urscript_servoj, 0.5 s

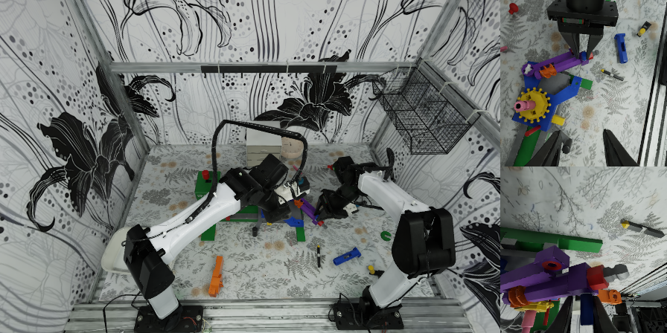R joints 8 98 75 -69 -28 90, 285 -187 123, -8 45 -89, -99 -15 2, 22. L joints -49 98 98 -58 16 20, 243 -47 240, 16 -54 -83, -96 -28 0, 40. Camera -125 60 884, 64 -1 -77, -1 -100 0
servoj([0.1443, 1.7021, 1.3072, -1.2052, -0.4824, 1.5637]) # right
rq_move(197) # right
servoj([-0.8603, 1.7072, 1.7033, -1.0168, 0.2748, 0.3421]) # left
rq_move(149) # left

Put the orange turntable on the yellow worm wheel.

servoj([0.1129, 1.6858, 1.3779, -1.3098, -0.4815, 1.5278]) # right
rq_move(200) # right
rq_move(152) # left
